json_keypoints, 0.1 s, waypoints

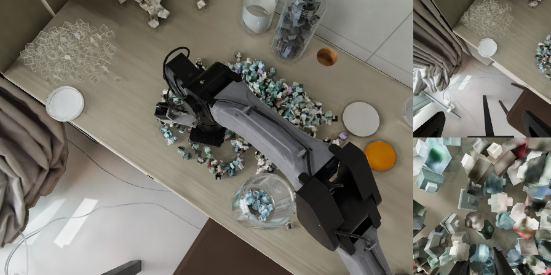R 355 -10 18, 0 -1 -100, 96 -26 0, 27. L 280 352 295, 46 -2 -89, 0 -100 2, 92. Camera 152 3 760, 25 0 -97, -4 -100 -1
{"right": {"points": [355.2, -9.4, 137.7, 332.4, -4.0, 17.7, 377.7, -16.3, 17.7]}, "left": {"points": [225.5, 354.4, 401.5, 280.5, 295.8, 296.2, 280.3, 407.8, 293.4]}}

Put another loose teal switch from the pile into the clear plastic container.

{"right": {"points": [354.5, -9.7, 137.3, 337.3, -5.4, 17.2, 372.9, -15.5, 17.4]}, "left": {"points": [225.5, 354.4, 401.6, 280.4, 295.8, 296.3, 280.2, 407.7, 293.5]}}
